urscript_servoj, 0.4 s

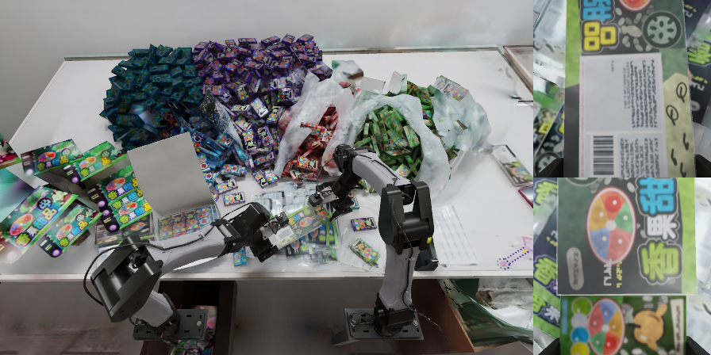R joints 10 120 93 -72 -23 -109, 342 -176 58, -22 37 -90, 88 47 -3, 80. L joints -49 91 51 -17 6 12, 241 17 60, 28 -45 -84, -89 -46 -5, 86. Camera -96 4 917, 56 2 -83, 0 -100 -3
servoj([0.1831, 2.0956, 1.6207, -1.2531, -0.3971, -1.9021]) # right
rq_move(33) # right
servoj([-0.8594, 1.5871, 0.8832, -0.2931, 0.0965, 0.2173]) # left
rq_move(17) # left

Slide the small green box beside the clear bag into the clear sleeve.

servoj([0.2337, 2.1026, 1.6315, -1.2561, -0.3976, -1.8979]) # right
rq_move(44) # right
servoj([-0.8594, 1.5871, 0.8832, -0.2945, 0.0967, 0.2183]) # left
rq_move(45) # left
